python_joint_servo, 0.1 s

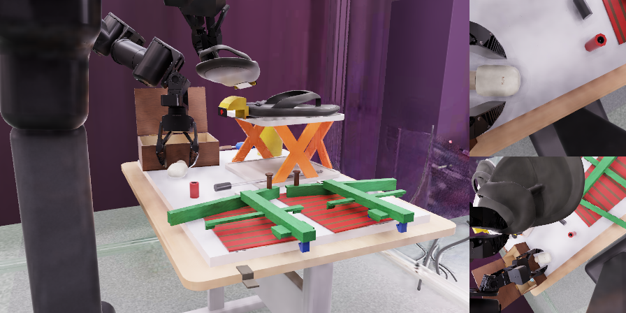R joints -86 -56 66 -130 24 -62 64, 302 -77 333, 23 41 -88, -74 66 11, 5. L joints -54 59 -90 -127 -6 40 -58, 278 133 28, -11 -24 -96, -90 43 -1, 66. Camera 0 -954 336, 37 90 -24, 92 -38 0
right.servo_j([-1.492, -0.984, 1.149, -2.271, 0.411, -1.076, 1.118])
right.gripper.move(0.005)
left.servo_j([-0.946, 1.028, -1.569, -2.225, -0.111, 0.691, -1.009])
left.gripper.move(0.066)

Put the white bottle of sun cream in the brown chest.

right.gripper.move(0.000)
left.servo_j([-0.940, 1.023, -1.575, -2.213, -0.114, 0.685, -1.002])
